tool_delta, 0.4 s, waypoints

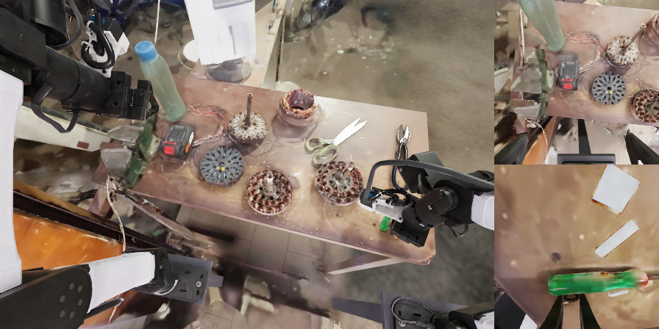R 326 630 128, 1 100 -1, 55 1 83, 14. L -238 338 297, 8 89 44, 99 -1 -17, 92. Camera 647, -6 89 45, 100 6 0

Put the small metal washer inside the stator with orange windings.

R580542408493519517486 L500500500
